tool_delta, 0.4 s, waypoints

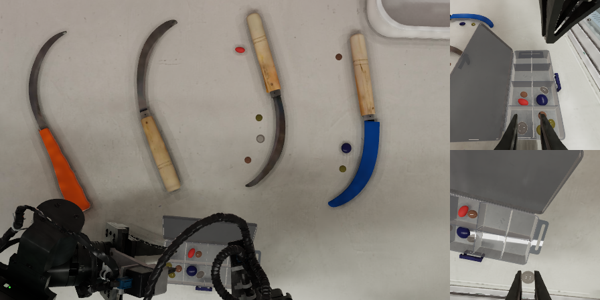R 57 621 -166, -1 97 23, 98 -4 20, 12. L -64 643 -121, 88 47 -6, -8 3 -100, 24. Camera 676, 3 100 7, 100 -4 0

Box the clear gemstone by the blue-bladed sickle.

R513495500501508507494 L498501500500499499501
